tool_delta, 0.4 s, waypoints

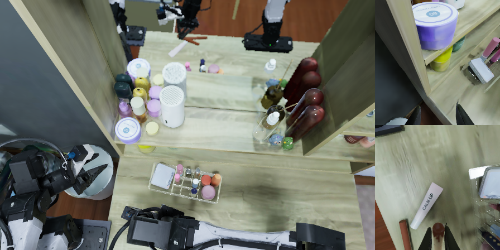R -67 803 51, -27 93 25, 36 -15 92, 13. L -245 756 210, 67 48 57, 65 0 -76, 38. Camera 896, 1 92 40, 100 -1 0

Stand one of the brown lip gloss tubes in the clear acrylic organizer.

R520569462472561533487 L500500500500500500501
